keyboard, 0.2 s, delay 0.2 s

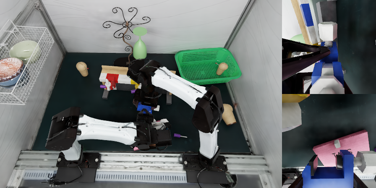R 17 697 378, -9 99 -10, 98 7 -17, 66. L 14 688 335, 0 45 89, -15 88 -45, 32. Camera 861, 0 84 54, 100 0 0

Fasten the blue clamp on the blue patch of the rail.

R> d1 f1 s2 k1 x36 L> f1 w1 x32
